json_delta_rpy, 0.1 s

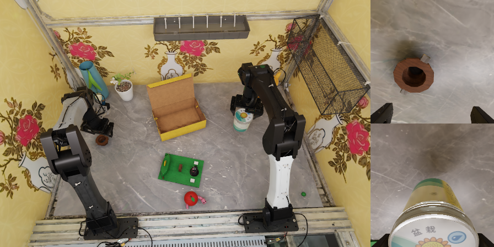R 418 -255 149, -1 -1 -100, -28 -96 2, 81. L 382 383 97, 1 -3 -100, -26 -97 3, 78. Camera -122 11 919, 55 0 -84, -3 -100 -2

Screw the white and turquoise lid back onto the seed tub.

{"right": {"position": {"x": 2.9, "y": 0.4, "z": -6.5}, "rotation": {"roll": 0.1, "pitch": -0.2, "yaw": 2.0}, "grip": 0.83}, "left": {"position": {"x": 4.4, "y": 4.8, "z": -4.4}, "rotation": {"roll": 0.3, "pitch": 0.2, "yaw": 0.0}}}
